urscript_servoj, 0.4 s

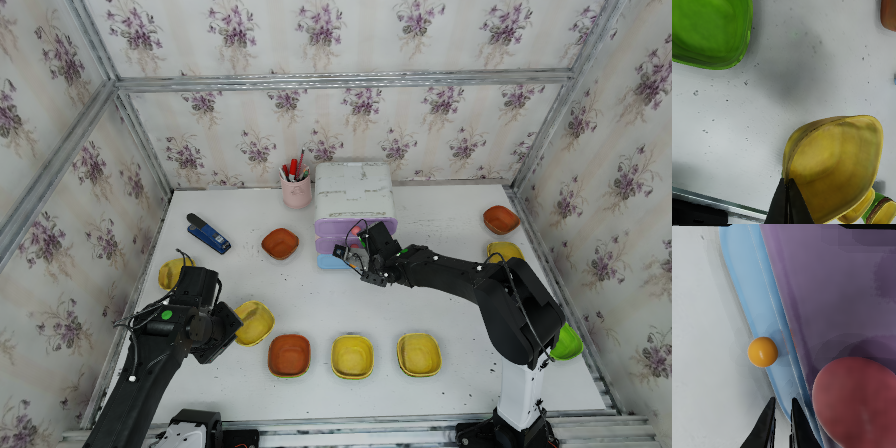R joints 36 111 72 -16 13 -42, 412 -55 62, 59 14 -79, 79 -32 53, 13. L joints -7 52 49 -65 6 -51, 188 263 134, 32 -15 -94, 63 -71 32, 3. Camera -129 51 877, 64 -2 -77, -3 -100 0
servoj([0.6196, 1.9459, 1.2600, -0.2758, 0.2274, -0.7386]) # right
rq_move(219) # right
servoj([-0.1195, 0.9110, 0.8512, -1.1274, 0.1071, -0.8920]) # left
rq_move(248) # left

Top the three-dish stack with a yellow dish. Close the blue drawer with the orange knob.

servoj([0.6195, 1.9204, 1.2457, -0.2666, 0.2493, -0.7240]) # right
rq_move(221) # right
servoj([-0.3209, 0.9598, 0.9001, -1.1517, 0.1938, -0.6756]) # left
rq_move(255) # left
